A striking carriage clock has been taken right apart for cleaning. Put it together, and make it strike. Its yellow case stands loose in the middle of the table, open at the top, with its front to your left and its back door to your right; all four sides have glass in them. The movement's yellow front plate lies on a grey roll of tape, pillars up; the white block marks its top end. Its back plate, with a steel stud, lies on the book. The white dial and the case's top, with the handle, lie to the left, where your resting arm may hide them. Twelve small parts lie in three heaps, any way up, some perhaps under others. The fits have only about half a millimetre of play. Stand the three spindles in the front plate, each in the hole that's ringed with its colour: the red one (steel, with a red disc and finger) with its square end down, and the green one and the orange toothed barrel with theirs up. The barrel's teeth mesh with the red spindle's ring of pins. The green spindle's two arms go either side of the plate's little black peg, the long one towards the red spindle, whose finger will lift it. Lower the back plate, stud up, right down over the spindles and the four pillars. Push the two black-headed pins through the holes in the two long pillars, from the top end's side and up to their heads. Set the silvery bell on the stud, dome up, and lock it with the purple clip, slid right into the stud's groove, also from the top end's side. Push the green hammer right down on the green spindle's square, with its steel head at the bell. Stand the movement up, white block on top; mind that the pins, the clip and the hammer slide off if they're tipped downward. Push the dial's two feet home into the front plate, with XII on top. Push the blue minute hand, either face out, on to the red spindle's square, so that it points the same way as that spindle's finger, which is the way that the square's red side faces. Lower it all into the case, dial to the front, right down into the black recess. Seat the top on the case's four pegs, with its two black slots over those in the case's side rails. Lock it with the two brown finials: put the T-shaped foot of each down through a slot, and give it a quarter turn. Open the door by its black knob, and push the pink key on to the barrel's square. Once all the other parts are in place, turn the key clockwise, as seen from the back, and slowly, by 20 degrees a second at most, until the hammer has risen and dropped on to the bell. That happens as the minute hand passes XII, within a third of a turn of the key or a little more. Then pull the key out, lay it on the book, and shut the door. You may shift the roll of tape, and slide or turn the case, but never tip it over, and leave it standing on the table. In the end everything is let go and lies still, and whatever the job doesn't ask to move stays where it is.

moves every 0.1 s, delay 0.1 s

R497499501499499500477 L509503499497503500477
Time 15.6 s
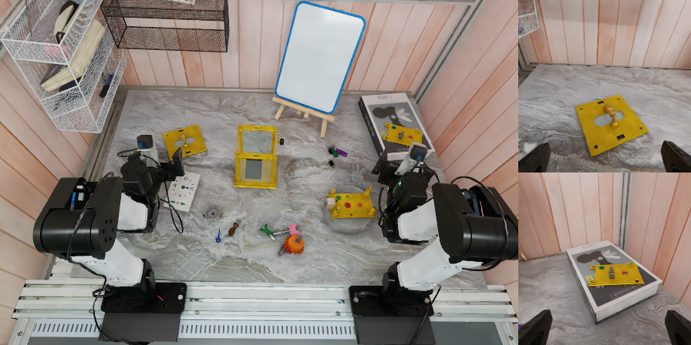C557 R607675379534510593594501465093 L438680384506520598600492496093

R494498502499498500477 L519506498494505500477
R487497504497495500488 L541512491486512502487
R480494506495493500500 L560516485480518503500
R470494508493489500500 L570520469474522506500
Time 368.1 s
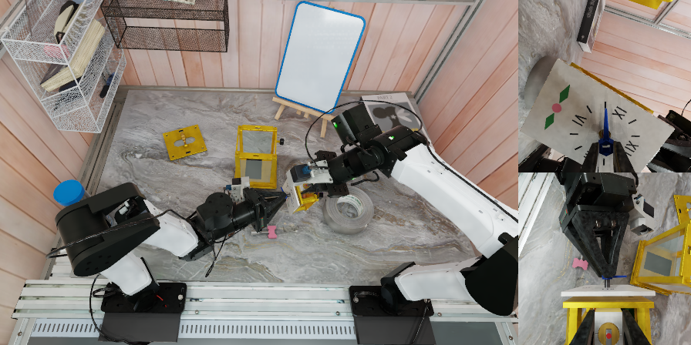C557 R530658341438579505476475594020 L522670342587509548493405529012

hold
L497500501
L495500502
L492500501
L491500498
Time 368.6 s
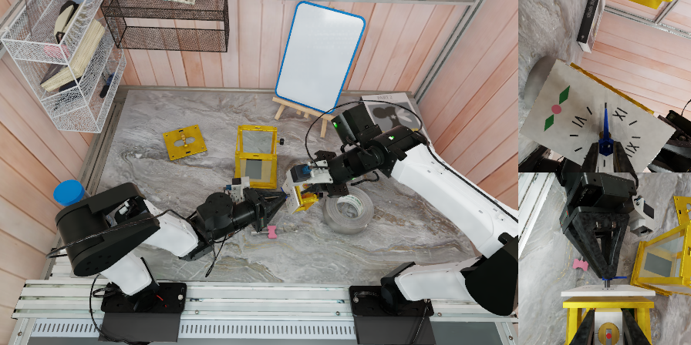C557 R530658341438578505476475594020 L522670342587509548493405529012

L490500499
L490501498
L490501498
L492502498
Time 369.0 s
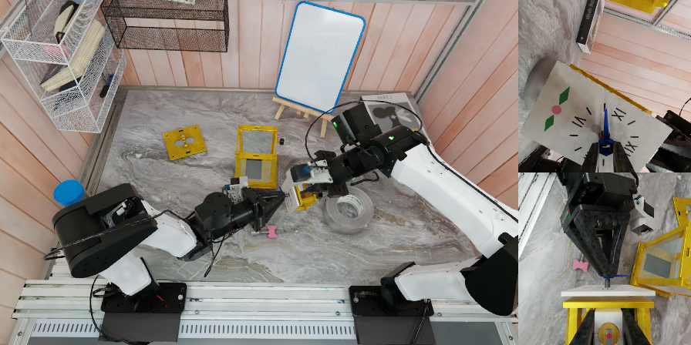C557 R530658341437578505476475594020 L521670342587509549493405529012

L493501498
L494501498
L494502498
L494501498
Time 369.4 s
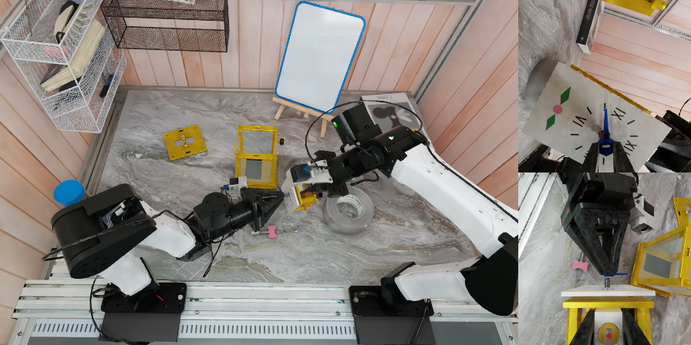C557 R530658341437578505476475594020 L520670342587509549493405529012

L495501498
L498500498
hold
hold
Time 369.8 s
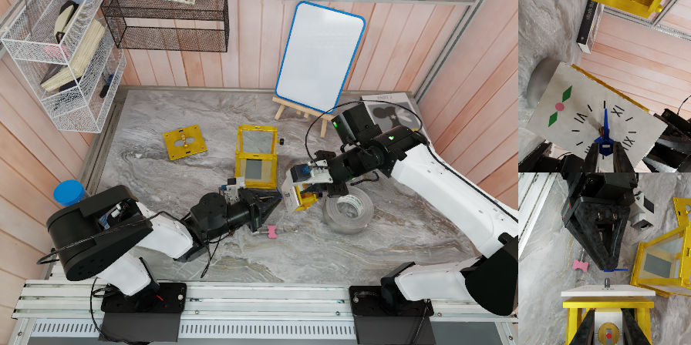C557 R530658341437578505476475594020 L519670342587508549493405529012

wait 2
L502501500
L504501499
L504501499
L503501500
L503501500
L503501500
L503501500
L503501500
L503501500
L503501501
L502500502
L501499502
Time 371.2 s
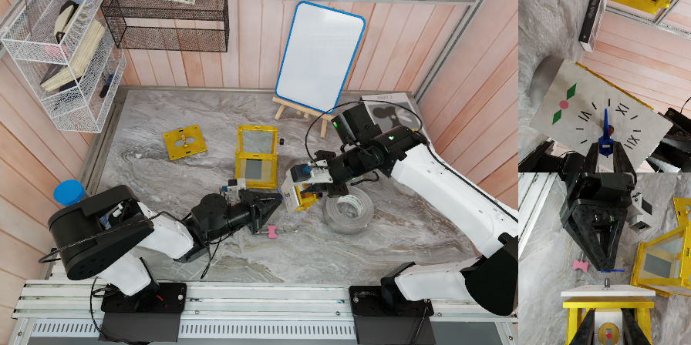C557 R530658341437578505476475594020 L519671341587510548494405530012

L501497502
L501498501
hold
hold
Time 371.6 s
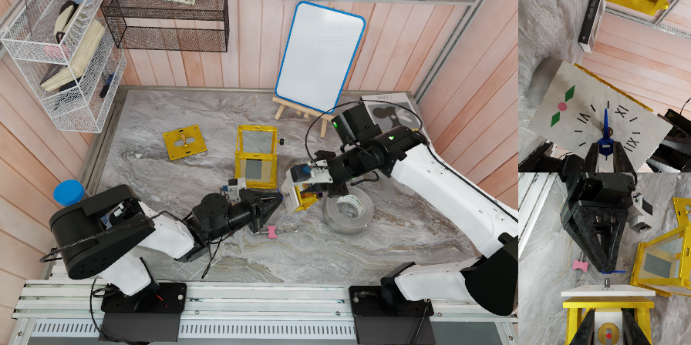C557 R530658341437578505476475594020 L519670342587509548494405530012

hold
hold
L498499502
L497499504
L497499504
L499499502
L498499503
L499499502
L498499502
L498499502
L499499502
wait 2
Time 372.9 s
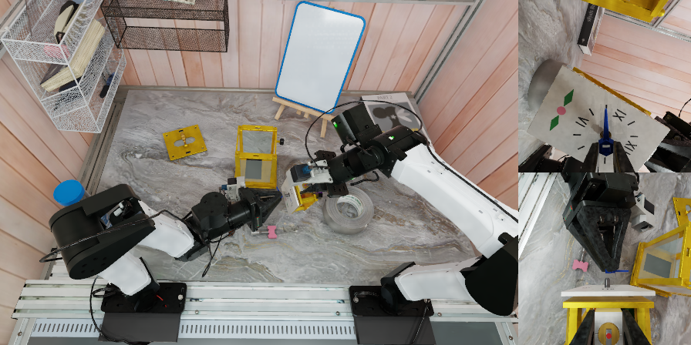C557 R530658341437578505476475594020 L519670343587509549493405529012

hold
hold
hold
hold
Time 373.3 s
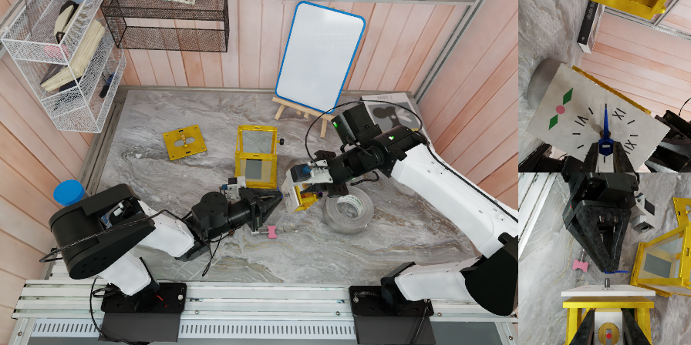C557 R530658341437578505476475594020 L519670343587509548493405530012

L501500498
L502500497
L504500497
L505500498
L506500499
L507501499
L505502500
L504502499
